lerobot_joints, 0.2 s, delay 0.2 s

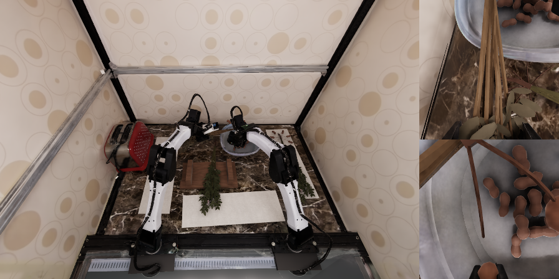R joints 24 137 119 -46 1 42, 528 -83 75, 42 16 -89, -26 -92 -29, 13. L joints -20 135 118 -35 19 59, 561 73 116, 45 -48 -75, -89 -22 -39, 52. Camera -127 67 896, 64 -1 -77, -1 -100 0
{"right_j1.pos": 24.1, "right_j2.pos": 136.8, "right_j3.pos": 119.0, "right_j4.pos": -45.9, "right_j5.pos": 0.8, "right_j6.pos": 41.7, "right_grip.pos": 14, "left_j1.pos": -19.8, "left_j2.pos": 135.5, "left_j3.pos": 118.3, "left_j4.pos": -34.8, "left_j5.pos": 19.2, "left_j6.pos": 59.3, "left_grip.pos": 55}

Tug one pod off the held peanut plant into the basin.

{"right_j1.pos": 24.3, "right_j2.pos": 137.0, "right_j3.pos": 115.0, "right_j4.pos": -42.9, "right_j5.pos": 7.8, "right_j6.pos": 37.1, "right_grip.pos": 11, "left_j1.pos": -19.8, "left_j2.pos": 135.6, "left_j3.pos": 118.1, "left_j4.pos": -35.4, "left_j5.pos": 18.7, "left_j6.pos": 59.3, "left_grip.pos": 13}
